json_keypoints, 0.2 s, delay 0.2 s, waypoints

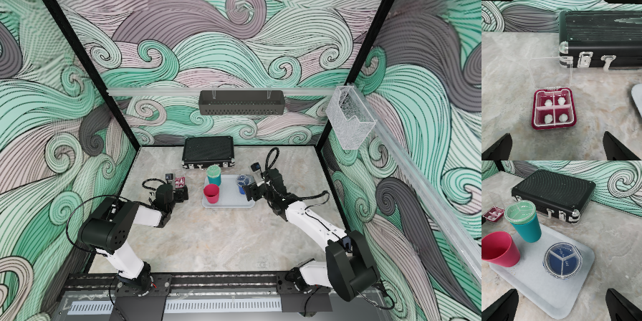R 356 -119 177, 71 44 -54, 52 -85 -1, 88. L 408 252 62, 89 5 -46, 5 -100 -1, 92. Camera -122 -56 898, 64 -2 -77, -1 -100 1
{"right": {"points": [270.0, -171.6, 241.9, 327.7, -72.6, 177.1, 383.9, -165.1, 176.3]}, "left": {"points": [301.9, 246.6, 117.8, 410.8, 196.4, 61.7, 405.6, 308.1, 63.1]}}

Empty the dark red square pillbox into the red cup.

{"right": {"points": [254.7, -188.3, 251.3, 319.9, -97.2, 181.8, 366.4, -196.0, 181.6]}, "left": {"points": [308.9, 247.4, 109.1, 420.2, 200.5, 54.5, 410.8, 312.7, 54.9]}}
